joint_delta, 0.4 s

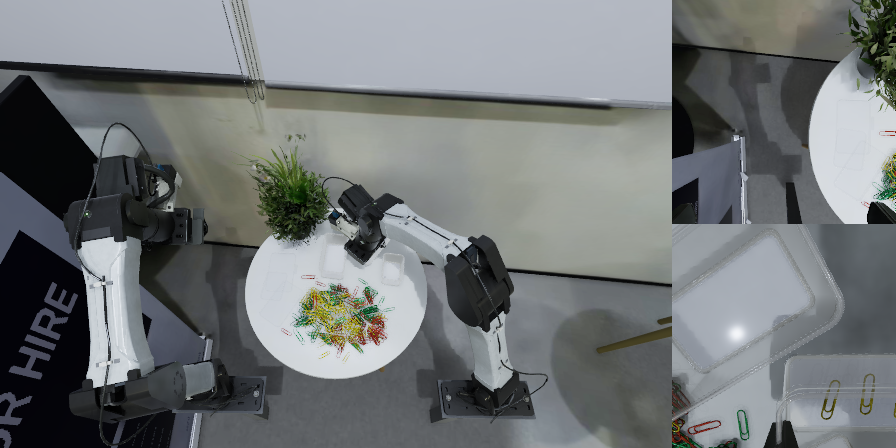R joints 39 121 98 -57 -3 -12, 344 -22 67, 11 15 -98, 78 -62 0, 2. L joints 13 76 99 -85 7 10, 271 352 306, 47 -1 -88, 1 -100 2, 92. Camera -106 18 924, 53 3 -84, 2 -100 -2

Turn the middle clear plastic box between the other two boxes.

R480498496496484405498
